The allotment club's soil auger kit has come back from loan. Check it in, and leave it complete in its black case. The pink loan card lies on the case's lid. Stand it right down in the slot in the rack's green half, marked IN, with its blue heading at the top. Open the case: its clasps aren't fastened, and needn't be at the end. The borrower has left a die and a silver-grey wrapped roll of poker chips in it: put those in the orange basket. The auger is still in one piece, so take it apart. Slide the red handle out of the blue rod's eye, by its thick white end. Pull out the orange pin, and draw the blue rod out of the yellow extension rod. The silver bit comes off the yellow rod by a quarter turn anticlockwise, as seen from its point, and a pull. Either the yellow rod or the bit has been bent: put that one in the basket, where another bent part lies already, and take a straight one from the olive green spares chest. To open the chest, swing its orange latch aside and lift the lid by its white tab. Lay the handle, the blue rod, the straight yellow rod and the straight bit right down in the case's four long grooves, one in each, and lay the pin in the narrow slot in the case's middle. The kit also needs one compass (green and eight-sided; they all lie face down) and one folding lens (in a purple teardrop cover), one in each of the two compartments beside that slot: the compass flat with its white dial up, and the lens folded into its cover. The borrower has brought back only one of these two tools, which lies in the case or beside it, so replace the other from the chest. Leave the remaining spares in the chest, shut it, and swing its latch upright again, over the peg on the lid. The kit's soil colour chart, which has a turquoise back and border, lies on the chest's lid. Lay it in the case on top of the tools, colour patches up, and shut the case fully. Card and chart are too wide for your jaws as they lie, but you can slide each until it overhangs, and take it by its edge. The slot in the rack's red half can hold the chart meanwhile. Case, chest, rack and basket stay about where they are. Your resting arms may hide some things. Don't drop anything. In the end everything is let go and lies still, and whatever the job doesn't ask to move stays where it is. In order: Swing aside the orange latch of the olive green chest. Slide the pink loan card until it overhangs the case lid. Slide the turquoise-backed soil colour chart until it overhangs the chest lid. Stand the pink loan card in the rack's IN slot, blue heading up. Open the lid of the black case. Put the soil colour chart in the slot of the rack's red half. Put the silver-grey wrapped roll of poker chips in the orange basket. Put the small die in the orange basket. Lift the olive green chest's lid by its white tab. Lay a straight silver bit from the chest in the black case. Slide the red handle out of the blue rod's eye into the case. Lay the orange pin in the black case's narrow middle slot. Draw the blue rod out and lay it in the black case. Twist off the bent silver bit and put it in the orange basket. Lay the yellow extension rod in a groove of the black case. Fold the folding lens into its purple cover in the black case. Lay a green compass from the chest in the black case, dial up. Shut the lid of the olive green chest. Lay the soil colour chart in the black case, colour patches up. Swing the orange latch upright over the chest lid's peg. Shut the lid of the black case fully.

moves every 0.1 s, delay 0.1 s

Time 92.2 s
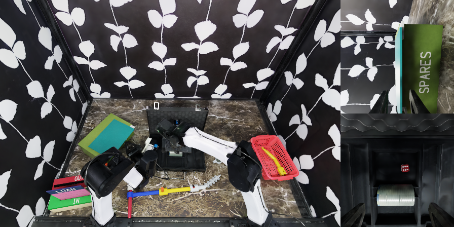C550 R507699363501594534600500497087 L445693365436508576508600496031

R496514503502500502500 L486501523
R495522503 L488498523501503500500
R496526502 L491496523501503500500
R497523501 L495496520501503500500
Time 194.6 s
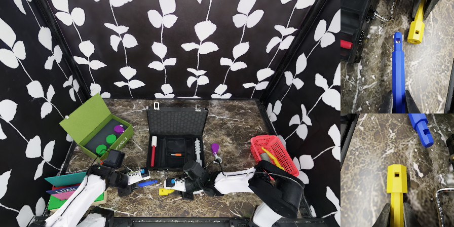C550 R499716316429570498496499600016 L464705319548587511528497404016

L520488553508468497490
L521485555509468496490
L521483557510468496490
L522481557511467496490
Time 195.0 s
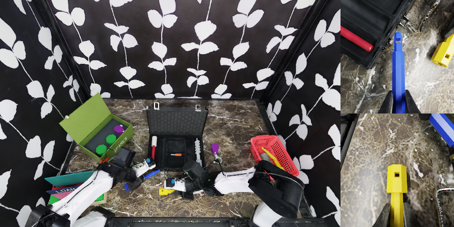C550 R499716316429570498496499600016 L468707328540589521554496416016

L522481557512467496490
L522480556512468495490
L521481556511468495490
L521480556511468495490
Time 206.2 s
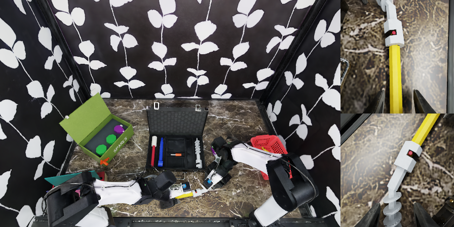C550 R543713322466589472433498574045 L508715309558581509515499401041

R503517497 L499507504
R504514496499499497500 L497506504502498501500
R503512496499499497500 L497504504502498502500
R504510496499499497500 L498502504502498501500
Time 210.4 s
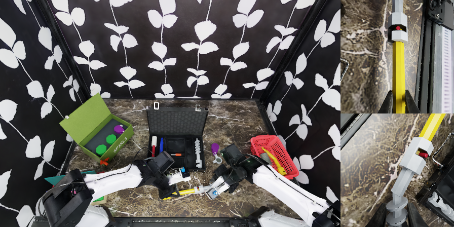C550 R545700319461592505439470574027 L507701308561577479515463409016

R499490509520504504490 L499489491475502493490
R499489511521504505490 L499489492475501493490
R499487511521504505490 L499487494476501493490
R500487511520504505490 L499486494476501493490
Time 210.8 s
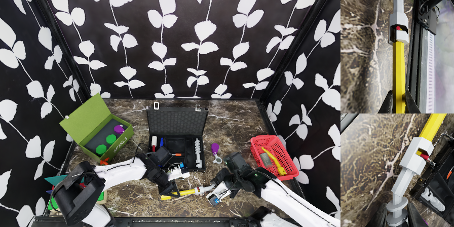C550 R545700318458588520440456567027 L508701307563568463513443419016

R499487509519503505490 L499488496477500493490
R499489506519502505490 L499489497478500494490
R499490505513502504490 L499491499485499495490
R498490503507501503490 L499492502492499497490
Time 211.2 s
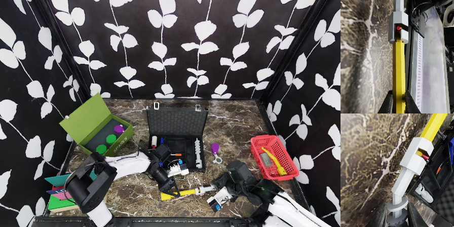C550 R546700318457583535441444559027 L507702307564558450512428432016

R495487505504501504490 L501490503497498496490
R494487505503500505490 L502490503498499496490
R494487505503500505490 L502490504498499495490
R494487504503500505490 L502490504498499496490
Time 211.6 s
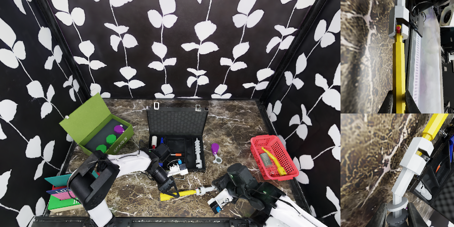C550 R547700318458582538441443557027 L507702307564557448513426434016

R493487504503500505490 L503489504498499495490
R493487504503500505490 L503489503498499495490
R493487504502500505490 L503490503499499495490
R494488504502500505490 L503491503499499496490
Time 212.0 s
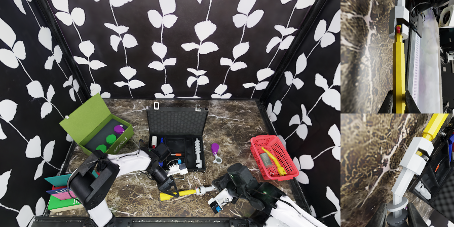C550 R547700318457582539442442557027 L507701307565556448513425436016

R494489503502499504490 L503493502500499497490
R495491502501499503490 L503494501
R496494501 L501497500
R497496501
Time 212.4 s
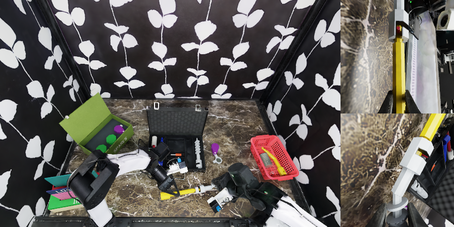C550 R546698318455580539443440556027 L507700307566553447511423437016

R498497501
R499498501
hold
L499502500
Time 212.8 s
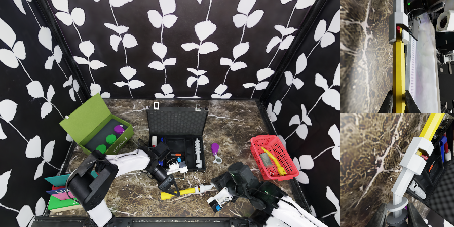C550 R545697319454580539443440556027 L508699307567553448510424436016

L499503500
L499503500
L499503500
L499503500
L499501500
L500500500500500500490
L498500500
L497500499
L494500498
L490500497
L486500496
L483501495499501500490
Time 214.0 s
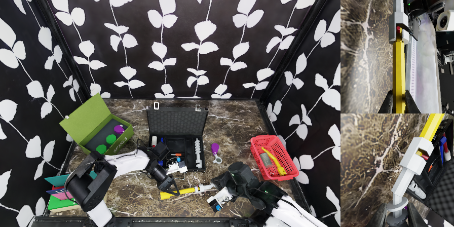C550 R545696319454579539444439556027 L506698308568553449510424435016

R502502500 L481501494
R502502499 L482501494
R502502499 L483501494
R501502499 L487501494
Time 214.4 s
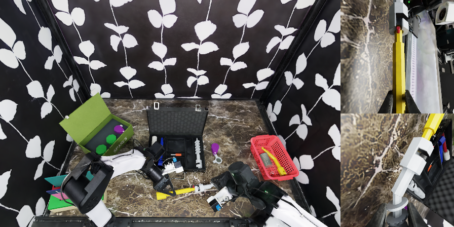C550 R545696319453579540444439556027 L502698307568553449510425435016

R501502499 L488501494
R501502499 L488500494
R501502499 L487500494
R501502499 L488499494
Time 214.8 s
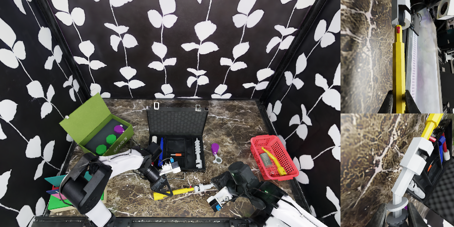C550 R545696319453579540444439556027 L500699307567554449511425435016

R501502499 L492499494
R501502499 L495499495
R501501499 L497498495
R501501500 L498498495
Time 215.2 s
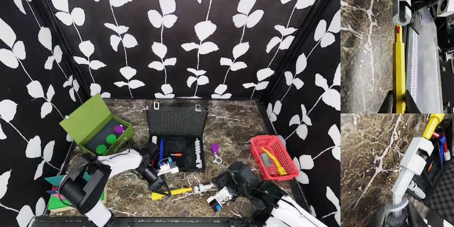C550 R545696319454579539444439556027 L498699307567554449511425435016

L498498496
L498498496
L498498496
L498498496
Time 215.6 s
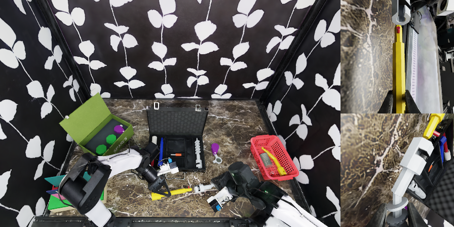C550 R545697319454580539443440556027 L498699307567554449511425435016

L499498497
L500499498
hold
hold
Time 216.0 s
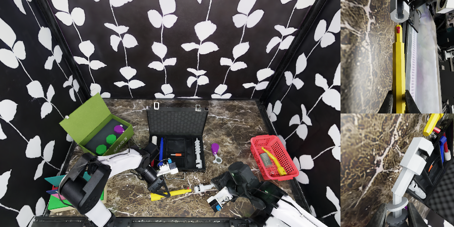C550 R545697319454580539443440556027 L497699306566554448511425435016

hold
R510495502
R519490503
R527487504497504502490
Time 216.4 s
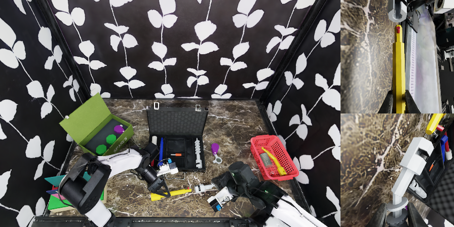C550 R547697319456580539444441558027 L497699306567553448510424436016

R526486501495505504490
R525489501492509506490
R524494502491512507490
R522496503490515508490
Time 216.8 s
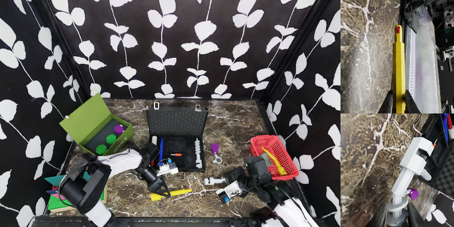C550 R559693324460581544455441567027 L497699306567553448510424436016

R521497505490516509490
R521496507490517509490
R523495509491519509490
R523494510492519508490 L502500507502497502490
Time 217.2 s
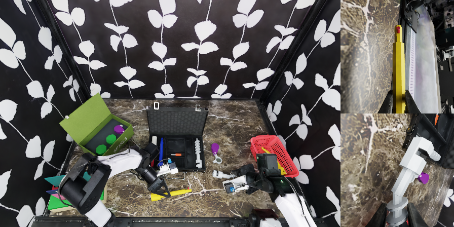C550 R570693328467583544477448582027 L497699306567553448510424436016

R523494510492520509490 L504499514503494503490
R524494511492521509490 L509500524506488507490
R525495511491522509490 L513501532509482510490
R525495511491523509490 L516501538513479512490
